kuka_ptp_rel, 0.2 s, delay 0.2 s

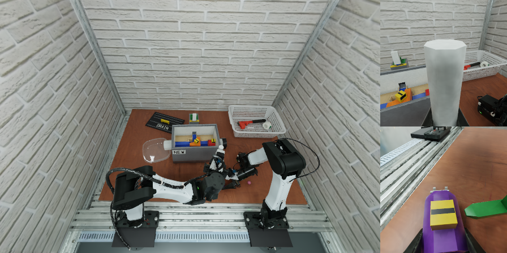R joints 12 111 39 -35 -65 -109, 168 -116 23, -31 87 -40, 94 33 0, 46. L joints -79 97 49 42 -62 -4, 223 -71 239, 96 -29 -4, -29 -96 -1, 20. Camera -140 71 865, 65 -1 -76, 0 -100 2

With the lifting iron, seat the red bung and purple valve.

R: GRIP(39.3)
L: PTP_REL {A1 -0.40, A2 0.08, A3 0.15, A4 0.00, A5 -0.21, A6 -0.05}
L: GRIP(6.4)
